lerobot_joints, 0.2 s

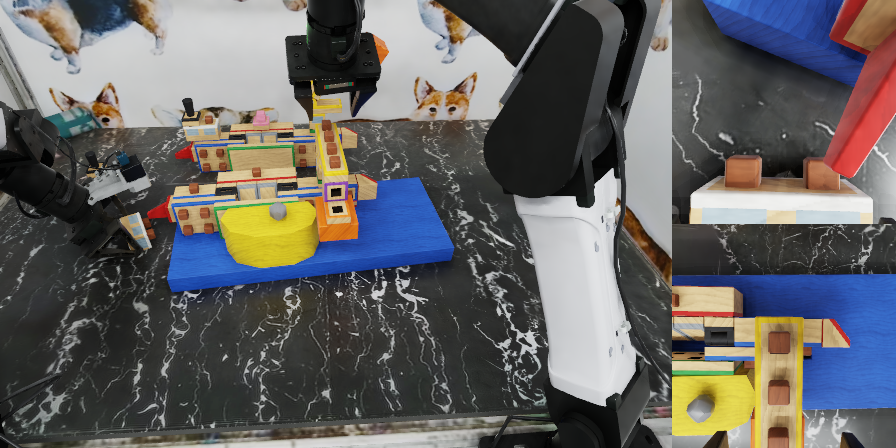R joints 38 118 135 -90 11 33, 357 -58 243, 35 3 -94, 9 -100 0, 51. L joints 10 110 67 -37 32 69, 378 276 20, 23 -49 -84, -89 -46 2, 87. Camera -158 -35 505, 74 -4 -67, -6 -100 0
{"right_j1.pos": 38.1, "right_j2.pos": 117.6, "right_j3.pos": 135.0, "right_j4.pos": -89.7, "right_j5.pos": 11.3, "right_j6.pos": 33.4, "right_grip.pos": 55, "left_j1.pos": 9.6, "left_j2.pos": 110.3, "left_j3.pos": 67.0, "left_j4.pos": -36.7, "left_j5.pos": 31.5, "left_j6.pos": 69.1, "left_grip.pos": 94}

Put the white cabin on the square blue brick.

{"right_j1.pos": 38.1, "right_j2.pos": 117.6, "right_j3.pos": 135.0, "right_j4.pos": -89.7, "right_j5.pos": 11.3, "right_j6.pos": 33.4, "right_grip.pos": 56, "left_j1.pos": 9.2, "left_j2.pos": 110.3, "left_j3.pos": 66.4, "left_j4.pos": -35.6, "left_j5.pos": 31.3, "left_j6.pos": 69.1, "left_grip.pos": 95}
